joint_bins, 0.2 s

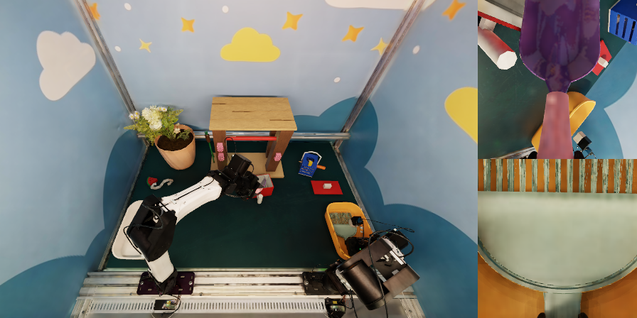R joints -61 68 21 -29 -23 -58, 147 -440 17, 45 -1 -89, 0 -100 1, 22. L joints -39 100 76 -22 22 -92, 318 -47 175, 24 -69 -68, 57 -47 68, 22. Camera -105 57 884, 64 -2 -77, 0 -100 2

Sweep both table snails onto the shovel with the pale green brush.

128 128 128 128 128 128 13 130 127 125 133 132 121 12
